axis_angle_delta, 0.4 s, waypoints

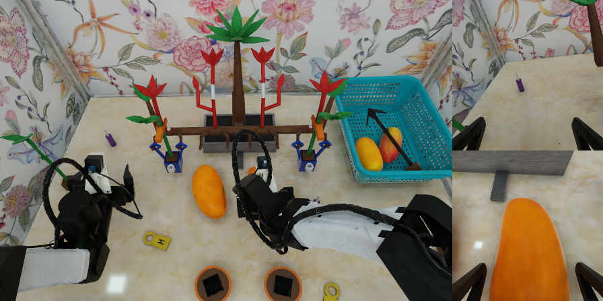R 349 -46 33, 70 6 -72, 9 -100 1, 92. L 367 342 125, 97 19 -16, 16 -97 -21, 93. Camera -2 -1 710, 59 7 -80, 4 -100 -5

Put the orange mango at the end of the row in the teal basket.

right position: 0.2 0.4 -0.2; rotation: 0.39 0.05 0.92 1.3; gripper: 9.3
left position: 0.0 0.0 0.0
